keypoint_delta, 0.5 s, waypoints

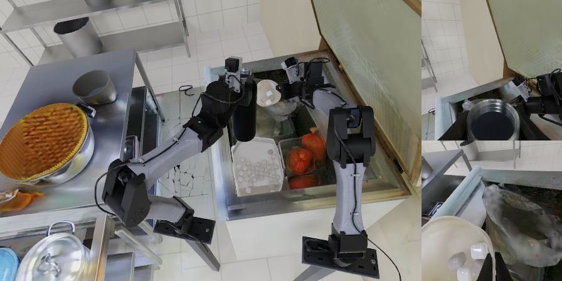R 176 750 767, -52 50 69, 85 24 47, 4. L 25 528 603, 42 3 90, 91 0 -42, 51. Camera 1044, -12 81 57, 99 14 0

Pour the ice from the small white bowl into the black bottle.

R449373476533482536524459533 L522595511518503472568508472
